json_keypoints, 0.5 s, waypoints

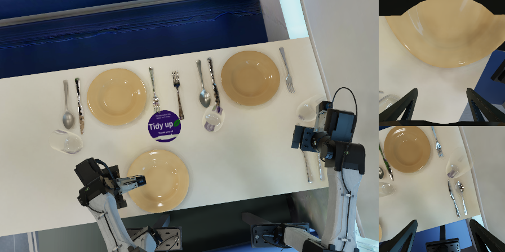R 324 -285 224, 32 -6 -95, -17 -99 0, 92. L 186 343 74, 4 -2 -100, -97 -23 -4, 92. Camera 188 97 1196, 18 -1 -98, -3 -100 0
{"right": {"points": [286.1, -277.8, 337.5, 333.6, -229.6, 223.6, 314.8, -340.2, 224.2]}, "left": {"points": [180.8, 345.8, 194.3, 131.4, 330.0, 72.4, 240.4, 355.7, 76.4]}}

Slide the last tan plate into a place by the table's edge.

{"right": {"points": [285.9, -277.8, 337.5, 333.7, -229.6, 223.8, 314.9, -340.2, 224.3]}, "left": {"points": [173.8, 329.7, 139.3, 119.8, 309.1, 20.1, 228.5, 337.1, 18.8]}}
